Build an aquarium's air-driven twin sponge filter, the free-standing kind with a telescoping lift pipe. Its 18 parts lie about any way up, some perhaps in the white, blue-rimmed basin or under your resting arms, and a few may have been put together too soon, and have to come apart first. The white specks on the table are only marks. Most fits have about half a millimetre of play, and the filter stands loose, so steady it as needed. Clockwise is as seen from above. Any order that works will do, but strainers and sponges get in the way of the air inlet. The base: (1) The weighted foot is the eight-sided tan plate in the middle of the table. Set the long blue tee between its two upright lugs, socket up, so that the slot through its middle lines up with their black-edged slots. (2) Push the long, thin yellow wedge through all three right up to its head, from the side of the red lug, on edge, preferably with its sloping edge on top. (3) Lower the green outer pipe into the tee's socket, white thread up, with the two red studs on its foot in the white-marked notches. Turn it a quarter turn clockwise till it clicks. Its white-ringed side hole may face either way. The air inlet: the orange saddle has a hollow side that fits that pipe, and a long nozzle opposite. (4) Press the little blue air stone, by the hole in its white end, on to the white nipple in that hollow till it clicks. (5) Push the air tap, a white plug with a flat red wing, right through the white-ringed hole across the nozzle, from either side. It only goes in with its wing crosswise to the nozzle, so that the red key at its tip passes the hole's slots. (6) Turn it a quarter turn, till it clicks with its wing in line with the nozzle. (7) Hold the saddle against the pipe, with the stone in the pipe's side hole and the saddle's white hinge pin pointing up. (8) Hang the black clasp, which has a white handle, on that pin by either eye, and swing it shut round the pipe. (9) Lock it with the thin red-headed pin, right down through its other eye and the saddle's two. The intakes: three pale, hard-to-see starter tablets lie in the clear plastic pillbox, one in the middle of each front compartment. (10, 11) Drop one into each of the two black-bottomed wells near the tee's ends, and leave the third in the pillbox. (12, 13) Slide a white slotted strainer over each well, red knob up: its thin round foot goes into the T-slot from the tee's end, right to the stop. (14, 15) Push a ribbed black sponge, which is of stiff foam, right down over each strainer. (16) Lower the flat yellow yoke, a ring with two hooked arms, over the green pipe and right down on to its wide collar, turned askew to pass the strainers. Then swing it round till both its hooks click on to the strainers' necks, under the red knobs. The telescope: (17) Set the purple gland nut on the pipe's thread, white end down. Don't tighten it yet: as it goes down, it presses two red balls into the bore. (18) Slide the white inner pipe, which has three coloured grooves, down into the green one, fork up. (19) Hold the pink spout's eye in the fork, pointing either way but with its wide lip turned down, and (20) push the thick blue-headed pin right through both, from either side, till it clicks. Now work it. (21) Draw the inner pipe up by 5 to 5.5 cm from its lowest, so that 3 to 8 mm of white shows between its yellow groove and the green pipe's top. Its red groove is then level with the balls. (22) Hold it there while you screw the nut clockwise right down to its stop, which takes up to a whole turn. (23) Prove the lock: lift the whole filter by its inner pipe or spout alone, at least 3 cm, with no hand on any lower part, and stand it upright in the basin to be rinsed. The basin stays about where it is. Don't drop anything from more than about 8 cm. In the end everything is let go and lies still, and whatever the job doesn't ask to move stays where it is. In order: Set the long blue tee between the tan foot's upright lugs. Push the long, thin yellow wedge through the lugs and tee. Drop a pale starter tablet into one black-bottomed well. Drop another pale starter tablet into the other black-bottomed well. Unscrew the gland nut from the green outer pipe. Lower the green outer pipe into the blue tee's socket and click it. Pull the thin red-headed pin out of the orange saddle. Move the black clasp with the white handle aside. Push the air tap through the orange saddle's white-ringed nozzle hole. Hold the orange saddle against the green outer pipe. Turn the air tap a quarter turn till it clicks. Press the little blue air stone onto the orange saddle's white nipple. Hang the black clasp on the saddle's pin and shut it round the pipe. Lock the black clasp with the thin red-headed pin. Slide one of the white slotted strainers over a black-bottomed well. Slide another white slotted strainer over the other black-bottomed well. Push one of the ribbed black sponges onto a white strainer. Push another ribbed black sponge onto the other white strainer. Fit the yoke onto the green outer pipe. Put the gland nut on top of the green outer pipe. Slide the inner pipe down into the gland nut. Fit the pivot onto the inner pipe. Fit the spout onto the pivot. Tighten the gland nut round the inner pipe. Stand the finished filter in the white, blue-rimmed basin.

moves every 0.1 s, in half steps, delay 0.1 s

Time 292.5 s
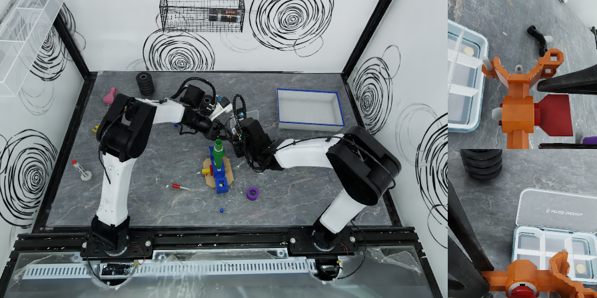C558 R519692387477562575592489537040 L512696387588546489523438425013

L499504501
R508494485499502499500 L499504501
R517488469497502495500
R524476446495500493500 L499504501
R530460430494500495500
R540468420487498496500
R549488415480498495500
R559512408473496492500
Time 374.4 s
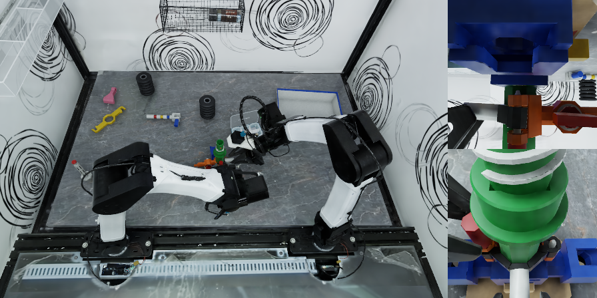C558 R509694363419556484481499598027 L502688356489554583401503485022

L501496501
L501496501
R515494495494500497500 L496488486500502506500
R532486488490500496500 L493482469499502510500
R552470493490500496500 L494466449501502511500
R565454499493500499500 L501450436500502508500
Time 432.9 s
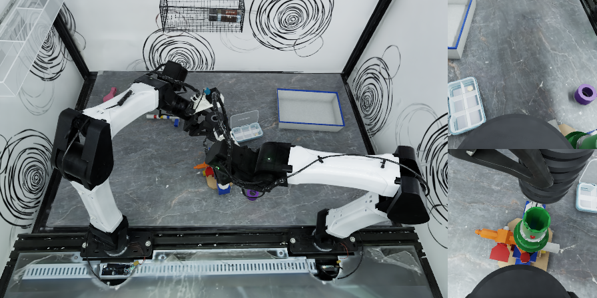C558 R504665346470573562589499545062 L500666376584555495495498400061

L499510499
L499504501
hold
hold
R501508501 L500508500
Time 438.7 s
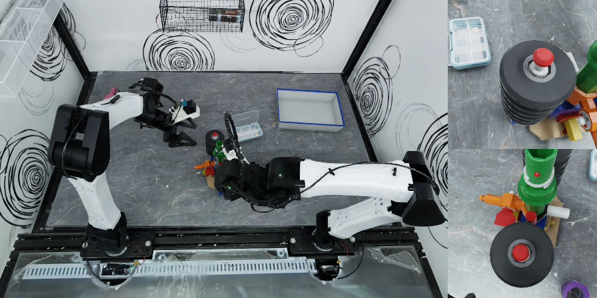C558 R509671337466578553589510544062 L478684380580561501509489401071

R496492496466486517492 L410500543507474528500
R493488496466482520495 L409500545507474528500
R488492492475482516500 L431494535507482522500
R484492497477480520492 L431498535505482521500
R483488501479478524492 L427504537503480521500
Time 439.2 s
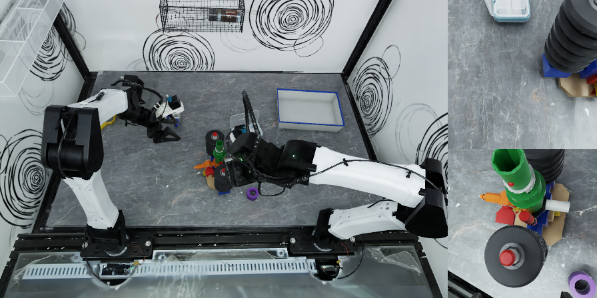C558 R511669340457582538587526542051 L464686387571569512525492403071

R484486509477478528500 L412510542500474524500
R482488505483480525500 L428510535500480521500
R482494502484476526493 L427516534497480521500
R483498507486474530493 L424518534494478522500
R488500513486474533500 L410522540494474524500
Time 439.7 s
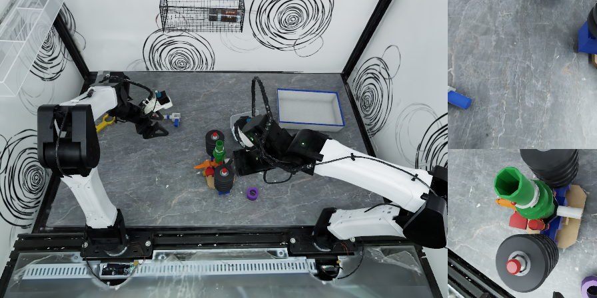C558 R511667344444578527580543542041 L451689393563575520538493408071

R486498509490478529500 L425516532495478520500
R480496504495474530492 L427516531494478522495
R482496508496474534492 L424516534494478522495
R487500515496474537495 L410520540493474523500
R489498512499478531500 L424516531495478520500
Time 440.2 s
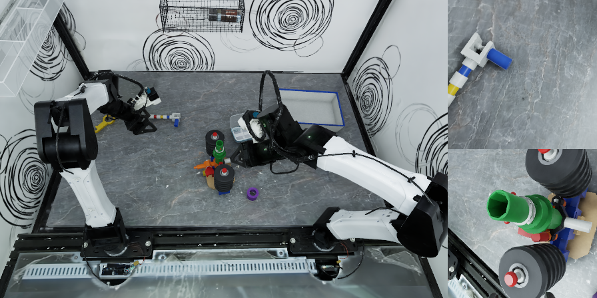C558 R512668350432570520571557542033 L437693400553581526551494414066

R485494511503474532500 L424516528493478520500
R485498514506474535500 L421516531493478520500
R488504519506474538500 L409516542494474522500
R491508513503478530500 L424514528494478519500
R489506512506476529500 L423514525492478517500
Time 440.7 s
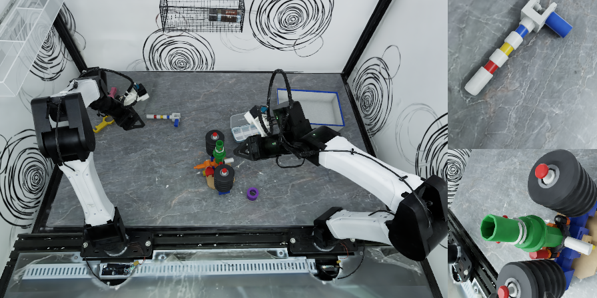C558 R514668356420558517558568545033 L423698406543586529563495423066

R491504513510476531500 L422514530491476519500
R495512517510476533500 L407516538493472520500
R495512512509480526500 L423514525492478517500
R495510506508480524500 L426512520491478519500
R495508503508482521500 L430510521490478518500
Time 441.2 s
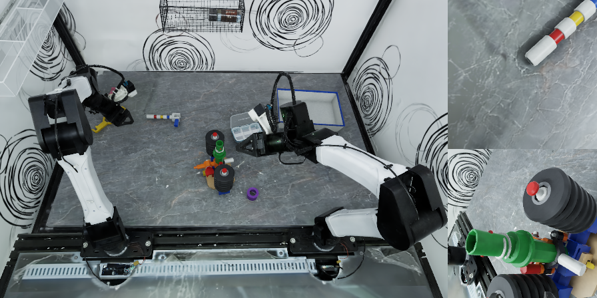C558 R514670360413547514547573550033 L411701411533589531573496432066

R497514503508484518500 L429508522492478517500
R500518503505486515500 L430508518491480516500
R499516499505486512500 L438508509492482515500
R497510495505488512500 L454502507494488513500
R500514494505488512500 L469500502495492512500
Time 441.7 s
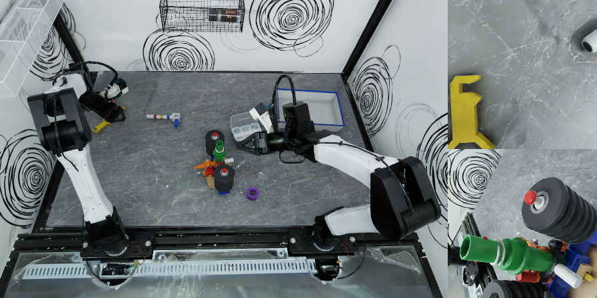C558 R515672363410541512541574553032 L402704415526591531580498440066

R501520496504488514500 L479496500496494510500
R503522500502488513500 L482496500498496509500
R500520497502488513500 L483496501498496509500
R498516496504488514500 L483496501498496509500
R500518494504488514500 L485496502499498507500
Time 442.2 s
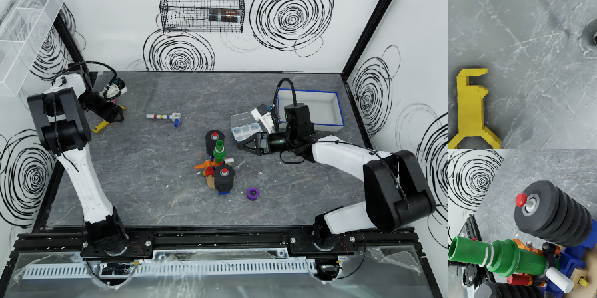C558 R515674364408537512538576554032 L401704415523592531581499441066

R501520496504488514500 L489496501
R501514493503488511500 L493500499
R499508489503488508500 L497502497
R498504487503490508500
R498506487502490507500
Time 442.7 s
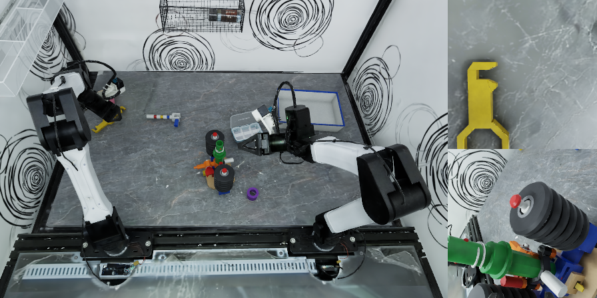C558 R516676365407535511535576555032 L399703415521593530581501442066

R498506487502490507500
R499508486500490506500
R499508486500492506500
R501506490500494503500
R500502494
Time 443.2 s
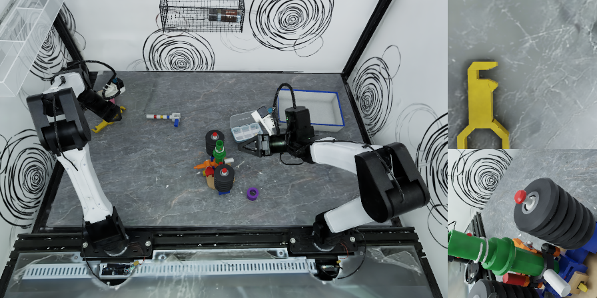C558 R515677364406532508531577556032 L399703415521593530581501442066

hold
hold
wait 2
L490508502
L479516505
L468526509
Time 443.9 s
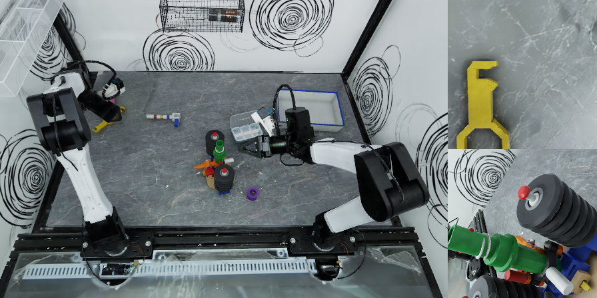C558 R515677363405531507530577557032 L398704415521593530582500442066

L462524512
L465518515
L478506515
L487504515
L494506513
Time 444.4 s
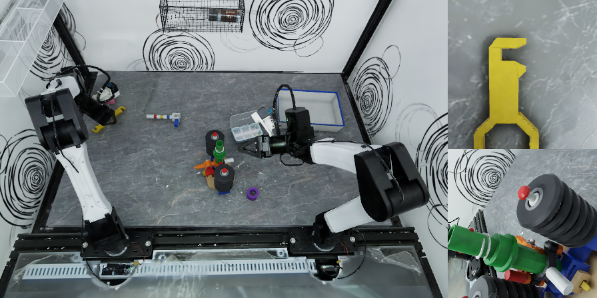C558 R515677363405531507530577557032 L392710416520594529582500443066

L495508514
L495506512
L499504513
L502504515
L507506517
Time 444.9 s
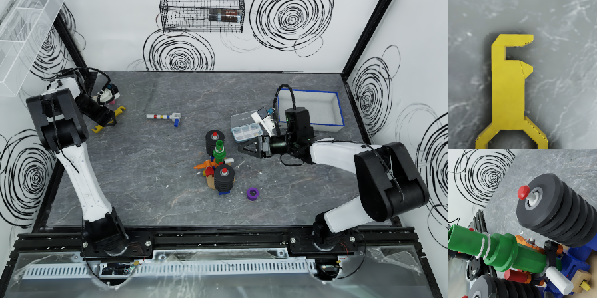C558 R515677363405532507530577557032 L391712416520594528582500442066

L508506515
L508502512
L506498511
L508498510
L509498508
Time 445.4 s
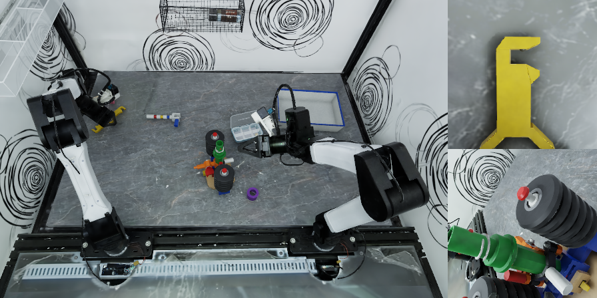C558 R515677364405532507530577557032 L391713417520593529582501442066

L509498508
L506498505
L504498504
L503498503
hold
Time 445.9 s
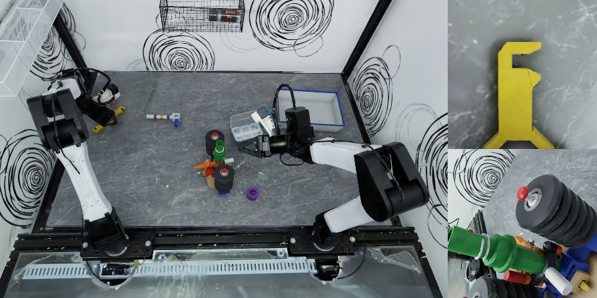C558 R515677364405532507530577557032 L391713418521593530582501442066

hold
L501500501500500500467
L501500501499500501467
L501500501499500501483
L500498500499500501489
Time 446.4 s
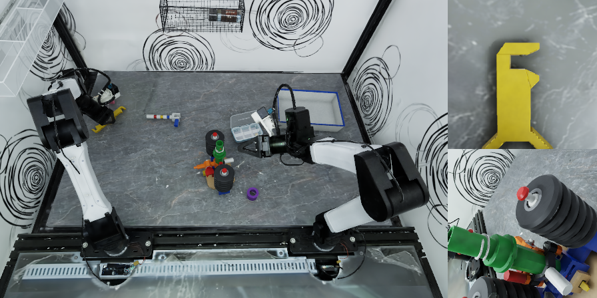C558 R515677364405532507530577557032 L391713418521593531581501442045

L499498499499500501489
L497500497499500501489
hold
hold
hold
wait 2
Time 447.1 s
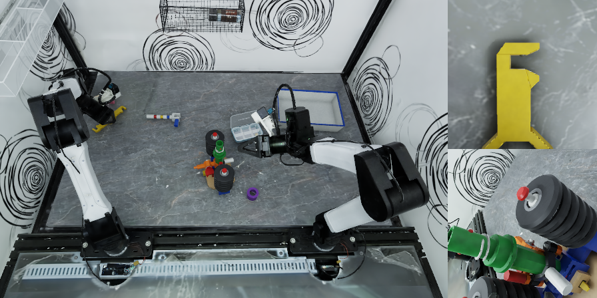C558 R515677364405532507530577557032 L392713418521593530581500442045

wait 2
R509512487493504493500 L505486497
R521524473484506485500 L514476494
R536534451477512471491 L539470487
R546536431478514462491 L564462480501500501490
R538530440484510467495 L561464480
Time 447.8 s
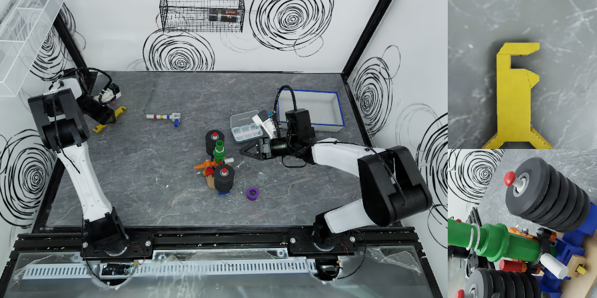C558 R518679361408539508538578550026 L393713417521593529582500442045

R539540436484512461495 L558456480503498503490
R537552431485514454495 L546450485504494501490
R535548432489514452494 L542432471497488503490
R534542442492516455500 L542412468493484502490
R533542454493518456500 L545402459487482502490
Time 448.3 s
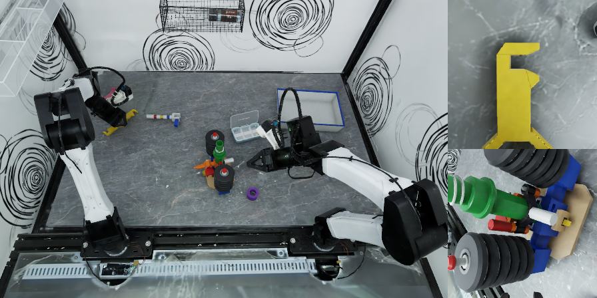C558 R523681350421560513559568544016 L406708412520595525582497443045

R529540467493516466500 L535424464489486501490
R527534470497518468495 L536426465490484502490
R525530472500518467495 L538422467492480503490
R521528465504518466500 L548410465493478505490
R520526469508520464500 L557400463495476506490
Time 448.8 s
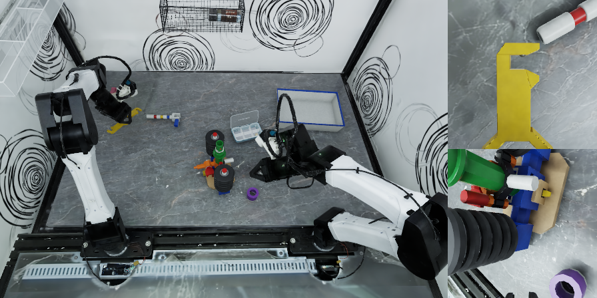C558 R525684344434573517573556539012 L413699406518597517586493450045

R521526473511522464500 L560400463496474507490
R522524479514524464500 L557408460496472507490
R519520485518526468500 L557416457496472507490
R516514488521526471500 L557420454496470507490
R512508492525526472500 L558422453498470509490
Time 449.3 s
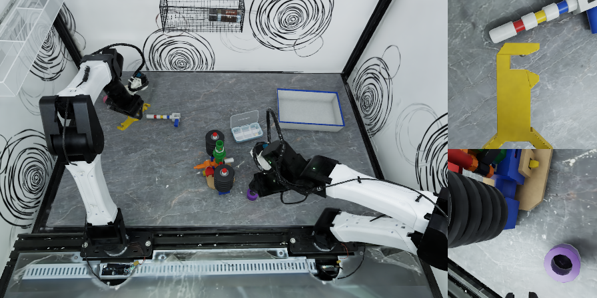C558 R525688336451584525584538539012 L427686400512598514592494460045

R508506494528524474489 L558422453500470508490
R504506498531522477489 L558424453502468510490
R504504498533522481500 L558426453502468510490
R501502501536522484500 L558430453505466510490
R496498502536520487500 L558434453508466510490
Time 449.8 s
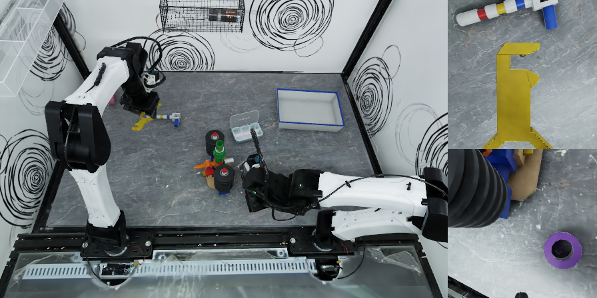C558 R523691329467585541591516539000 L443675392505599512597498474045

R493498505538518488500 L555436450508466510490
R489496506539516492500 L557436452510466509490
R489496506542514495500 L556438453512466508490
R485494508542512498500 L556440453512466508490
R481494510543510501500 L556442453515464508490
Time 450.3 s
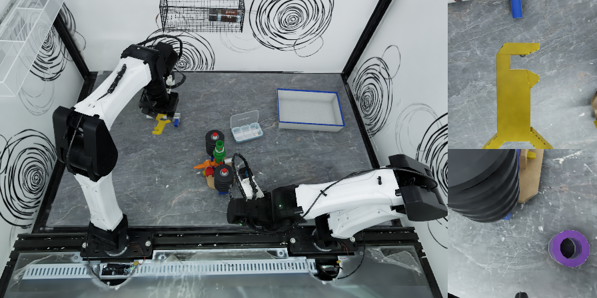C558 R520694326476578557592500538000 L459668384498599514599504488045

R474494511541508505500 L556446453516464506490
R472496510541506505500 L554450452517464505490
R479490511532506507500 L528458466514470505490
R478488515532504507500 L528460472517470502490
R477488520532502507500 L535464470517472502490
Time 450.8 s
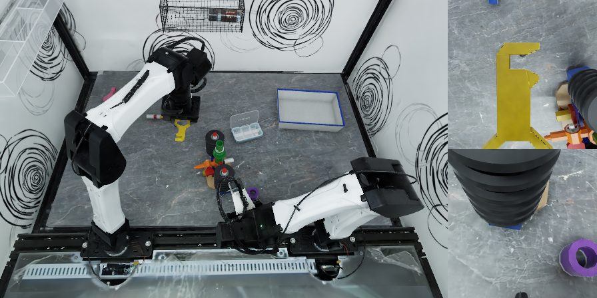C558 R515696326477568570593493537000 L473662376493598519600507502045

R473494518536500505500 L550466465518470500490
R480494517529500504500 L542470471516478501490
R481490518526498504500 L542482471516474501490
R483486522524498503500 L544494472514472502490
R484490524524498500500 L551498470514472502490
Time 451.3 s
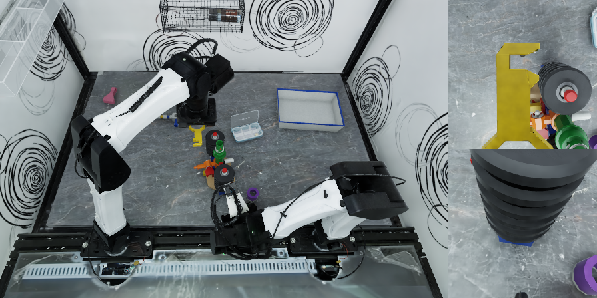C558 R510697327475559577593492537000 L484658369492596526599504514045

R491492522521500497500 L544498475514478502490
R498490517518500498500 L531500480514478499490
R502488515514500499500 L520504486514478499490
R504488514514502499500 L518506492513480501490
R506490514513502498500 L517510493511484502490
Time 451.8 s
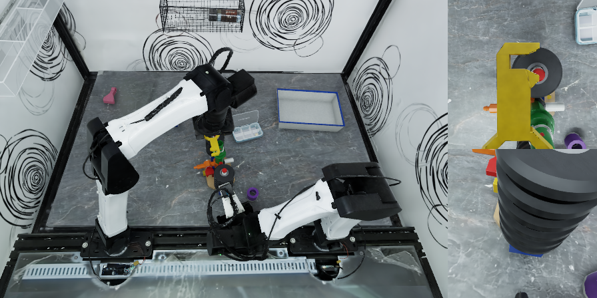C558 R508697328473556579592491538000 L494658364492595529597501522045

R509490514511502497500 L515512495510488504490
R509492511510502495500 L511506497511490502490
R509496508505500497500 L507504501511490502490
R507498504 L506504500510492501490
R507502501 L506506500509492502490
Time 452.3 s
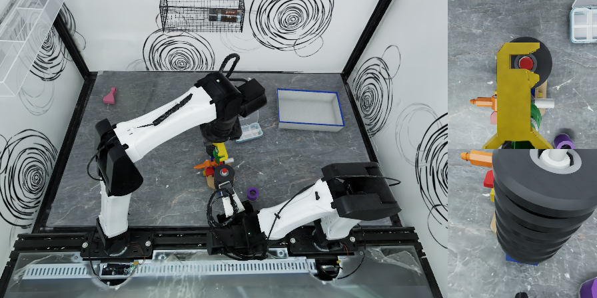C558 R508696329474552581592489537000 L498660361491594532596500527045

R507502501 L507508498509492502490
R506502500 L501508501507494504490
L497504503507496504490
L492502506506496505490
L489502506506496505490
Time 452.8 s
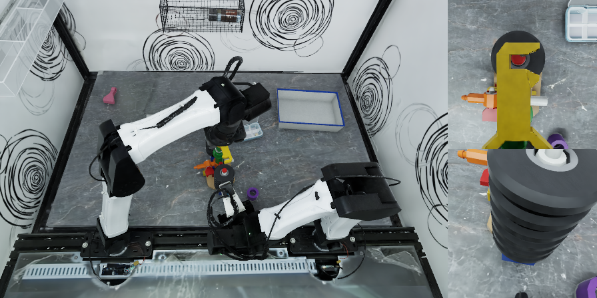C558 R509696330474552582592487537000 L501661360492594533595498530045

L490502505506498505490
L490500505506498505490
L490502505505498507490
L493500502
L494500500
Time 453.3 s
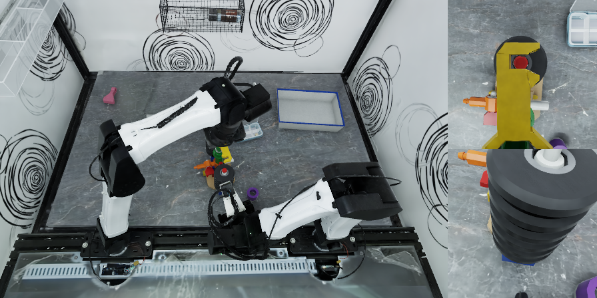C558 R509696330474552582592488537000 L500661361490593535595499531045

hold
hold
hold
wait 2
R497506506
R495510514
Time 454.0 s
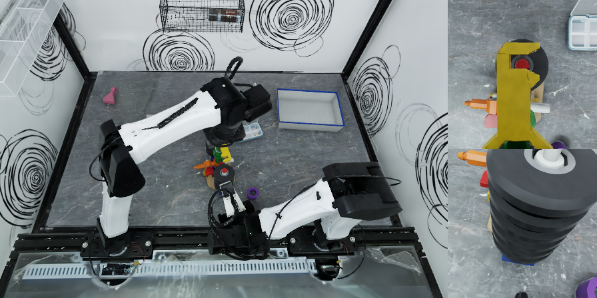C558 R509696330474552582592487537000 L499661361489593535595500531045

R491512522
R486514522
R481514518500498503500
R484514512
R485512508
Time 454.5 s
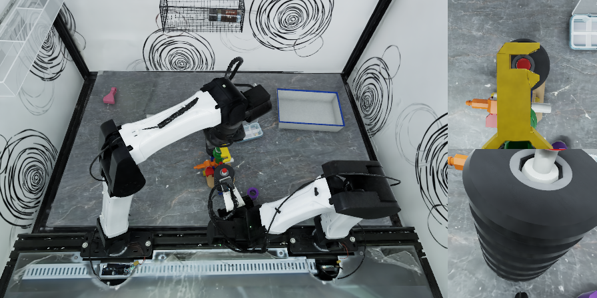C558 R508697334475551582593488536000 L499661361488593535595500531045

R488512508
R489512506
R490514508
R492514506
R493514507
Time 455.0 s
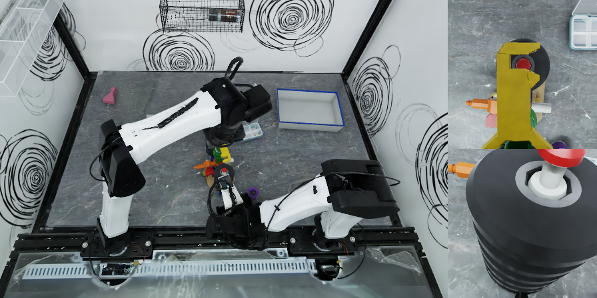C558 R507697336474551582592488536000 L499661361488593535595500531045

R493514507
R493512507
R492510506
R493510505
R493510505
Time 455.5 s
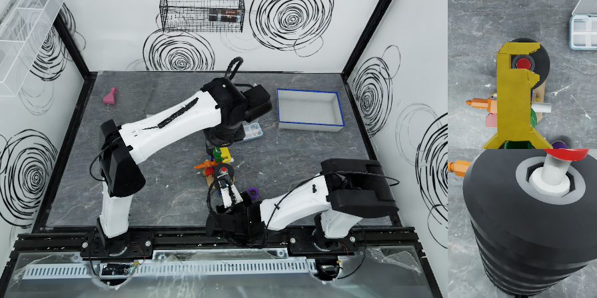C558 R507697337474551582592487537000 L499661361488593535595500531045

R493510505
R495510503
R495508503
R496506499
R499506499
